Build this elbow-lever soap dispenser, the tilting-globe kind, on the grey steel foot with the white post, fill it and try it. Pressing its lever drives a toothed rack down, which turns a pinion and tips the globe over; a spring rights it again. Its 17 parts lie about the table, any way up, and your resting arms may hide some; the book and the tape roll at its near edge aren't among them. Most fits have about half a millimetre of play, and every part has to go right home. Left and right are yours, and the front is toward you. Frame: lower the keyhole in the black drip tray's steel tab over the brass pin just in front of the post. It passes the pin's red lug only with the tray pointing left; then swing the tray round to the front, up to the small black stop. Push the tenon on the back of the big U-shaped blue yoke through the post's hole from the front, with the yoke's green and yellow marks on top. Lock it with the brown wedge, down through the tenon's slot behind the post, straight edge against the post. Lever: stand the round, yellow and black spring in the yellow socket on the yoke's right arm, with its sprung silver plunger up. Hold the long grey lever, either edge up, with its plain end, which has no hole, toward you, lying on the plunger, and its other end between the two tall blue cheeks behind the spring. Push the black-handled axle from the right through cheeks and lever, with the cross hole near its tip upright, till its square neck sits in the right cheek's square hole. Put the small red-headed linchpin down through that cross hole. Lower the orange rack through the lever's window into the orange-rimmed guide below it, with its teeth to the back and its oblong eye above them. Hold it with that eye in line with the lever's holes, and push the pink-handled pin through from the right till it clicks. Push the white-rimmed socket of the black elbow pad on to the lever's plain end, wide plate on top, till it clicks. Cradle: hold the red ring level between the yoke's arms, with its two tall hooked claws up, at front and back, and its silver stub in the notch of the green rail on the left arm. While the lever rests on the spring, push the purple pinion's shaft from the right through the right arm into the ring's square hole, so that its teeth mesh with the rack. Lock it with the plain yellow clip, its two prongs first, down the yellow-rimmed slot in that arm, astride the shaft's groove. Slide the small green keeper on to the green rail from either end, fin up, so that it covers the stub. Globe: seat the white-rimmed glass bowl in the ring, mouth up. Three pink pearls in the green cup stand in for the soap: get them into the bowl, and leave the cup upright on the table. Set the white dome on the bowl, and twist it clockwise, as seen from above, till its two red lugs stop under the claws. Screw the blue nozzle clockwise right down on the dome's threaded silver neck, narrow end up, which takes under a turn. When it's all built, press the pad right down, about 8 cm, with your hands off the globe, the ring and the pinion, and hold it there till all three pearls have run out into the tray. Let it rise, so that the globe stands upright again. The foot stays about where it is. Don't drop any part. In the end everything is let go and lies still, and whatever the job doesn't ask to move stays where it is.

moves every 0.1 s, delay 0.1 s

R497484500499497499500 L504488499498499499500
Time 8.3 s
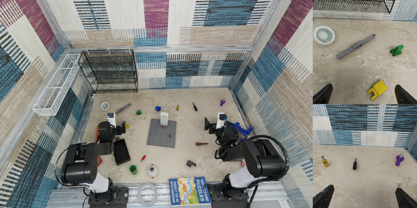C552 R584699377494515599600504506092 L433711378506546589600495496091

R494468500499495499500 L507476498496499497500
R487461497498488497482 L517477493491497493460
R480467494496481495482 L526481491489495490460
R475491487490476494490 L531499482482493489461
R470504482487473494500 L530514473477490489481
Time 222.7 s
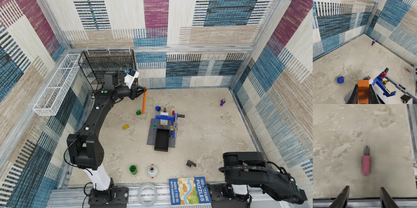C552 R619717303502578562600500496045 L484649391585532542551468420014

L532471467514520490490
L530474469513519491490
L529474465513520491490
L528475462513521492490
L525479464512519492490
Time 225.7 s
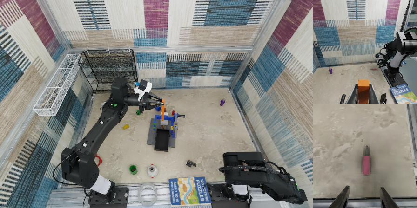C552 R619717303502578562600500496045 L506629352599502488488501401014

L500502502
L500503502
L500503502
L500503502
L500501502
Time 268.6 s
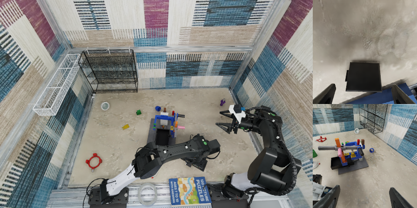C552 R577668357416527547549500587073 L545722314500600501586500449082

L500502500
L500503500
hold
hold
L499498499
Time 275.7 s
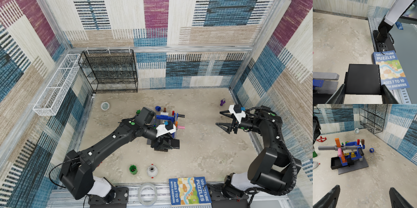C552 R577668357416527547549500587073 L516676324584551481490479403051

L501498500
hold
hold
hold
hold
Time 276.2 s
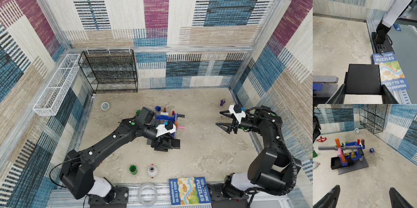C552 R577668357416527547549500587073 L517676324585549480489479403051

L500501503
L500502506500499502490
L500501507
L500499508
L501496510501500501490
L501494509
L501494506
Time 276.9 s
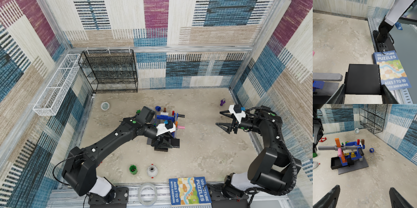C552 R577668357416527547549500587073 L517678327584550480490478403051

L500494502
L500494501
L500493501
L501494501
L500497501
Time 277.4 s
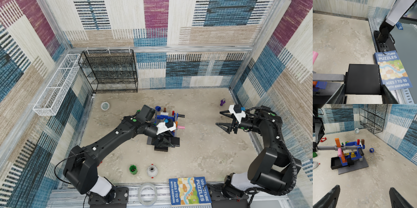C552 R577668357416527547549500587073 L517677328584550480489479403051

hold
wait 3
L502500499
L503500499500500501490
L502500499
L502500499
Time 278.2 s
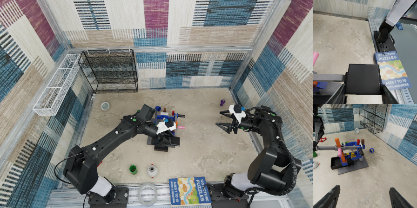C552 R577668357416527547549500587073 L517676328584550480489479403051

hold
L501501499
L501501499
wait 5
L501502502
L501502505
L501502508
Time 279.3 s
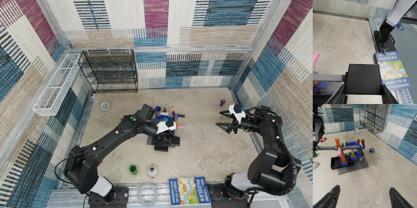C552 R577668357416527547549500587073 L517677328584551480490478403051

L501502510
L500501507
L499501507
L499500508
L499500508
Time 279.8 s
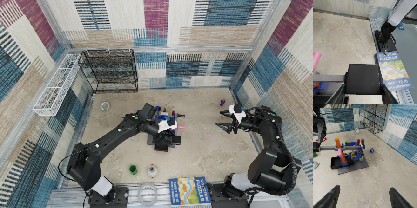C552 R577668357416527547549500587073 L518677330583552479490477403051

L498501509
L498501509
L498500508
L498500509
L498500509
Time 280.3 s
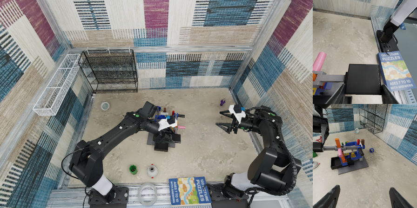C552 R577668357416527547549500587073 L518678333583552480490478403051

L498500507
L499500510
L499501513
L499501512
L498501512503500499490
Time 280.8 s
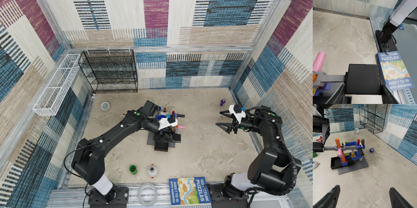C552 R577668357416527547549500587073 L518678333582552477489475404051

L498502512504499499490
L498502512504499499490
L498502512504499499490
L499502512504498499490
L499502511504498499490
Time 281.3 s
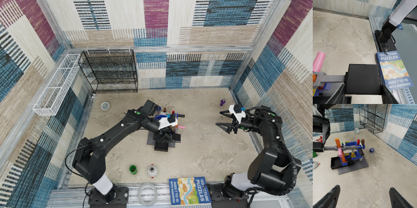C552 R577668357416527547549500587073 L518678333582552476488475404051

L500500500500500500490
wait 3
L500501507502499500490
L500502511
L500503515503498500490
L500503517504497500490
L500505519506497501490
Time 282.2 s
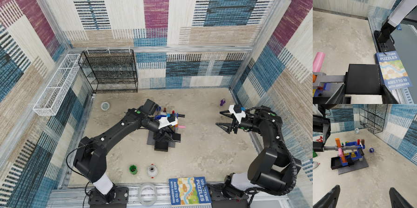C552 R577668357416527547549500587073 L518678334582551475487473404051

L500506521507496501490
L499506524508495501490
L498507526509495502490
L499507525509495502490
L499507524509495502490
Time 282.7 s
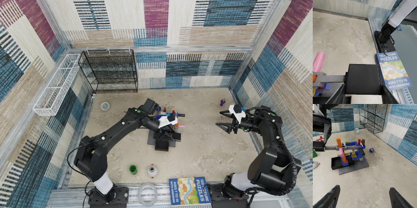C552 R577668357416527547549500587073 L519677335583551475487474404051

L498507522508495502490
L498506521508495502490
L498506521508495502490
L498506521508495502490
L498506521508495502490
L498506521508495502490
L498506521508495502490
L498506521508495502490
L498506521508495502490
L499503511504497501490
L500500501500500500490
L500500501500500500525
L500500502501499500525
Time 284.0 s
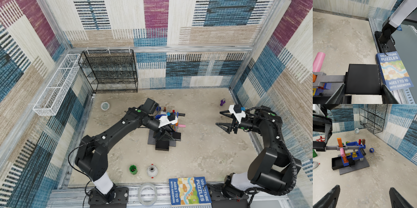C552 R577668357416527547549500587073 L519677335583550475487474404052

L499500502501499500522
hold
L499500497
L499501496
L499500496
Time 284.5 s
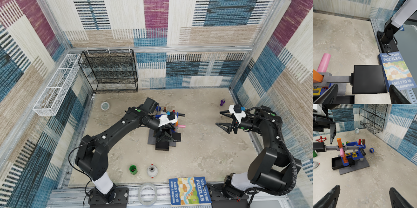C552 R577668357416527547549500587073 L519678337583551477488476404075

L499501496
L491496498
L484492501
L477488504
L476482504
L482469490500502500460
L487458476500503501460
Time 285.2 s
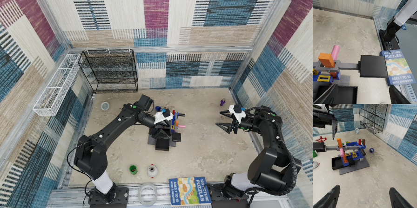C552 R577668357416527547549500587073 L511675341582553480492476403056

L489447463500502501460
L486439456502501502465
L488450450505498506474
L490465449506495510495
L501498463508490511500
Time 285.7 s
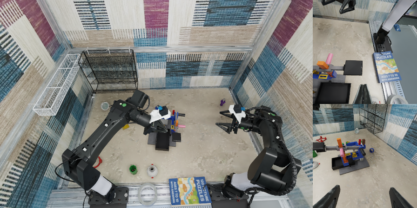C552 R577668357416527547549500587073 L509656329582555483491482402000

L510523481509485511500
L519542499509480508500
L524541513510478503500
L521523519511481499500
L520509520512482493500
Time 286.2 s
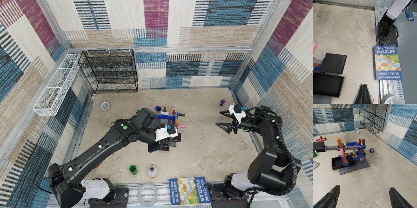C552 R577668357416527547549500587073 L512668318574567497505489401000

L520501517512484490500
L516501510510487490500
L515499509509487490500
L514496509509488489500
L513496507508489489500
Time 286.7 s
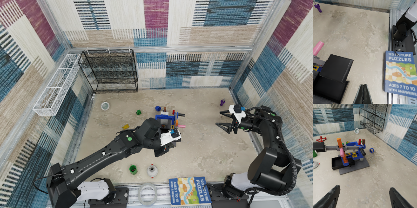C552 R577668357416527547549500587073 L517674320576564514520498402000

L510493507507490490500
L509491510506492490500
L508490511505493491500
L507492511505495492500
L506493511504495492500
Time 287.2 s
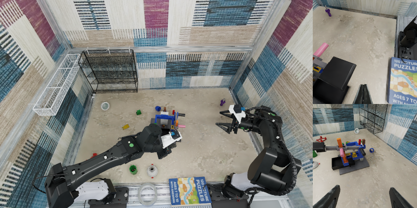C552 R577668357416527547549500587073 L520676322578559523528500404000

L505495508504496494500
L504495506503497495500
L504494504503498496500
L503494504503499496500
L503495503502499497500
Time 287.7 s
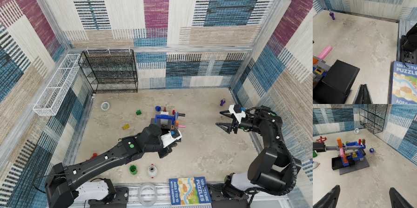C552 R577668357416527547549500587073 L521676324579556526531501405000

L503496502502499497500
L502497501502499497500
L501498501
L500498501
L500496501
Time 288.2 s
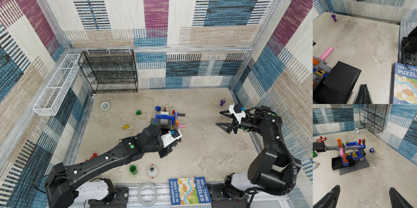C552 R577668357416527547549500587073 L521676325580554528532501405000

L500496500
L500497499
L499498499
hold
hold
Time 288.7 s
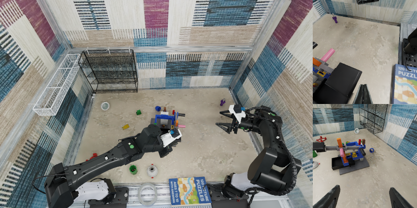C552 R577668357416527547549500587073 L521675325580552528532502405000

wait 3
L500503502500501501500
L501505504500501502500
L501506504
L502506503
L502506502
L502506502
L502505502
L502505502
L501504502
hold
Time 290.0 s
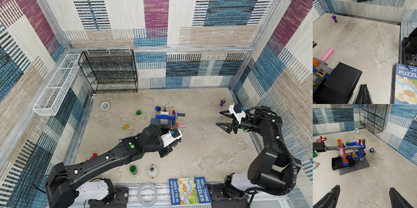C552 R577668357416527547549500587073 L521676325580554528532502405000

hold
L501498500
hold
hold
L501498501
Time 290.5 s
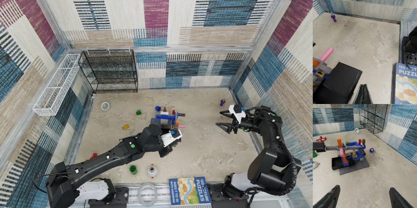C552 R577668357416527547549500587073 L521677325580554527531502405000

L500498501
L500498501
L500497500
L501497500
L501497500
L501498500
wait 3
L500501501
L500501502
L500501505
L500501506
L500501508
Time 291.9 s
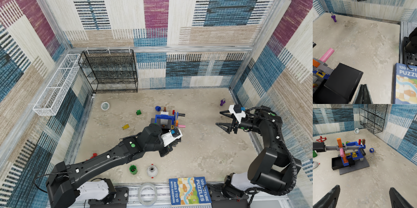C552 R577668357416527547549500587073 L522676326580554527531502405000

L501500507
L501500507
L501499508
L500499507
L500499507
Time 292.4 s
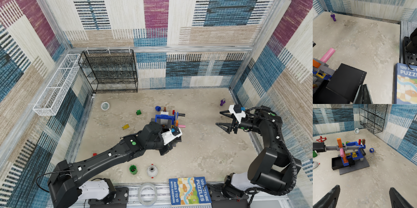C552 R577668357416527547549500587073 L522677327580554525530501405000

L499499507
L499499507
L499499507
L499499507
L499499507
L499499506
L499499506
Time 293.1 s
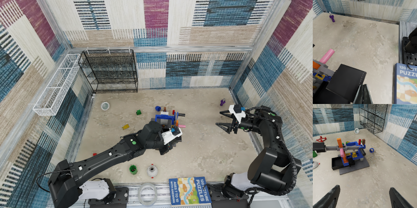C552 R577668357416527547549500587073 L522677328581553525529501404000

L499500504
hold
L501499498
L501499497
L501499497
L501499497
L501499498
L501499498
hold
L500499495
L499498493
L498498491
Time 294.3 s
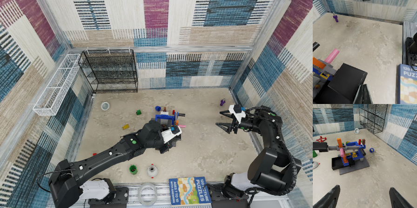C552 R577668357416527547549500587073 L522677330580554528532503405000

L498497488
L497497486
L496499485
L495503488497500501500
L495507491496500502500
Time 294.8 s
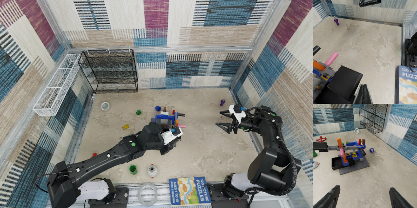C552 R577668357416527547549500587073 L522674327581551529532505405000

L495509492496500503500
L495510492496500503500
L496509492496500502500
L496508492496500502500
L496507493497500502500
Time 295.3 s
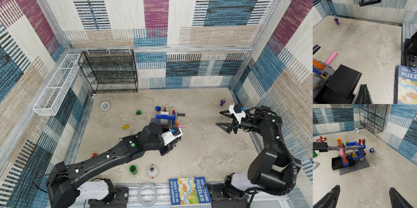C552 R577668357416527547549500587073 L522674327580553529532504405000

L496507495
L497507497
L498506498
L499504499
hold
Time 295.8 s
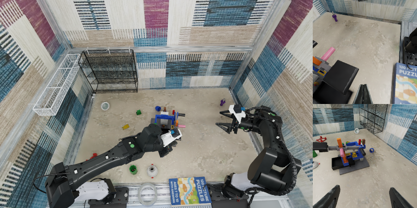C552 R577668357416527547549500587073 L521676325579554528532502405000

hold
hold
hold
hold
R503514507496501496466 L495486499
R506527513491503491466 L488473498
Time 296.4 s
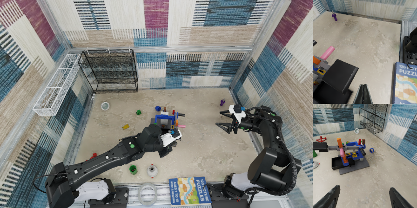C552 R577668357416527547549500587065 L521676325579555528532502405000

R506530514490503491482 L488470498
R509535517488505489500 L483464508497499501540
R512538519488507488500 L477468517492498504540
R513537519488508487500 L474475520490497507540
R515539522488510486500 L472484518485498509517
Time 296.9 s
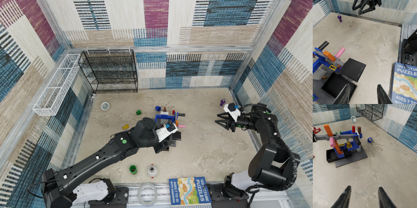C552 R578677362421541546552504585040 L514665328577556530536500407043

R518540525488513485500 L470494516481498511510
R517535522490512487500 L474500512482499509500
R520535525491514486500 L473500510480499507500
R522534529492517485500 L470500508478499506500
R519528525494514488500 L476498507481499504500
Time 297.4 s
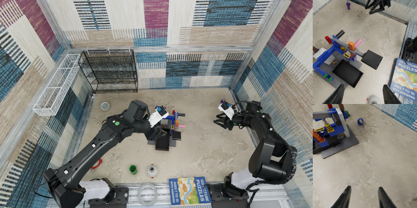C552 R583690370434558547562507578040 L503660337569567526545488412056

R521528528495517488500 L474501506480498501500
R525528532496520487500 L471505503477497500500
R521522526497516489500 L478504503481498499500
R523520529499519489500 L477506505481497497500
R526519532500522488500 L476510504479497495500
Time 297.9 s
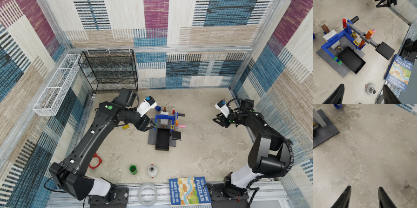C552 R588700378451570551575504566040 L491660344565574518554471421056

R527518537502525488500 L470514508477494492500
R528518539503527488500 L467517511476492491500
R524510530504521491500 L481512502482496492500
R525505530506522492500 L484515499483496490500
R526502531508523492500 L482519500482495488500
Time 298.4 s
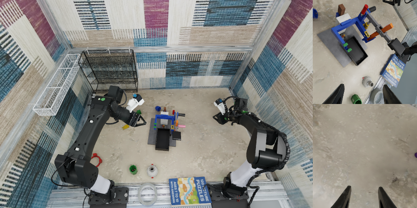C552 R594707387473576559589496545040 L478666349567573510561452437056

R521502528507520493500 L484519500483495489500
R521501528508521494500 L480524501482493488500
R523499529510523494500 L480525499483493486500
R521496526510520494500 L484519498485494487500
R521495527512521495500 L481520500485492485500
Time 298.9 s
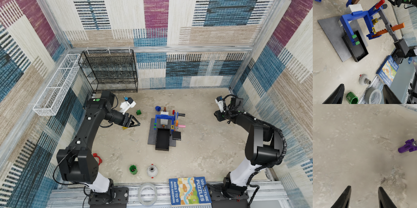C552 R598710394490575565596489527040 L469674351572569507563438453056

R522492529514524495500 L481520499485490483500
R523490531516526496500 L478521497485488481500
R523488531518528497500 L478520499486488481500
R523484529520528498500 L489510499491493485500
R524482528522529499500 L498501499495497488500
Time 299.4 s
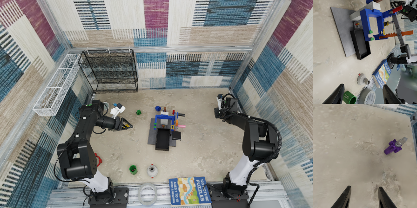C552 R602711401508569571599485503040 L459684351579560509560425473056

R523479526523528499500 L504496499497499491500
R522477524524528500500 L504496498497500492500
R522475522525528501500 L504497497496499492500
R521474520526527502500 L504497497495499492500
R521474518527527503500 L503498497495499494500
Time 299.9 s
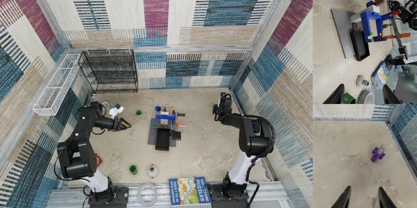C552 R606710407529557577596487474040 L459684352582557510557422473056

R521474517527526503500 L501499497496500496500
R520477516523521502500 L500499498497500497500
R518479515519516501500
R517478515516512500500
R515476516515509499500
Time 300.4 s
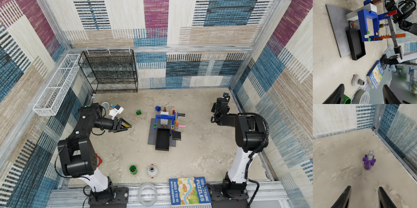C552 R610711411543547577589496454040 L460684351585552508553418477056

R515475517514508499500
R515478516513507499500
R515479514512507499500
R513479511511506498500
R512478509511506498500
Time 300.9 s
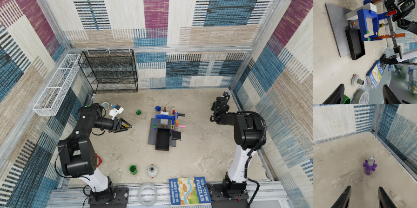C552 R611711414544545578588498452040 L460684351585552508553418477056

R512477508511506498500
R512477508511506498500
R512478508511506498500
R511480507510505499500
R508485506507504499500
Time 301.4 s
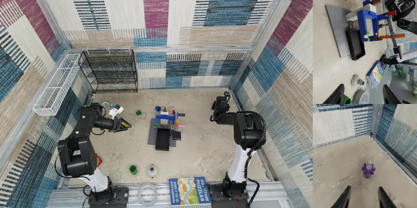C552 R612709415546541579586499450040 L460683351585552508553418477056

R504490503505502499500
R501495502
hold
R499502499
R499504499
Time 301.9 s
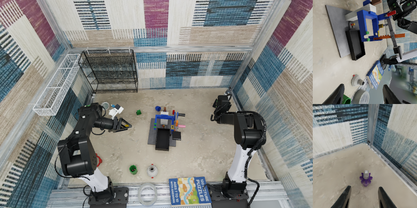C552 R614705416549535580585502447040 L460683351585552508553418477056

R499504499
R499504499
R498503499
R499502499
R499502499
R499502499
R499502499
R499502499
R499502499
R499502499
R499502499
R499502499
R499502499
hold
